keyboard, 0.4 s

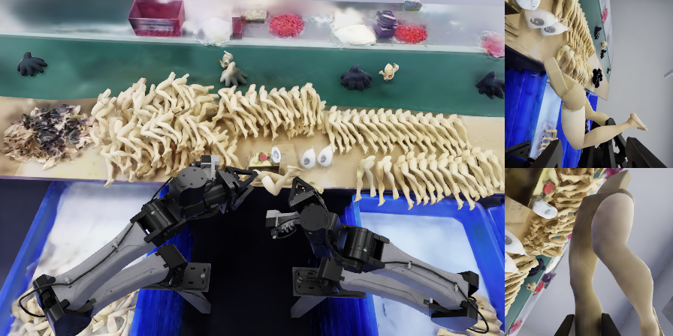R 123 685 371, -20 24 95, -51 -85 11, 21. L -1 677 373, 81 29 51, 22 -96 19, 49. Camera 951, 1 85 52, 100 -1 0

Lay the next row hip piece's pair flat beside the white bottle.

R> d2 f6 w10 k2 e4 j8 x21 L> a32 r14 s19 i7 q2 l6
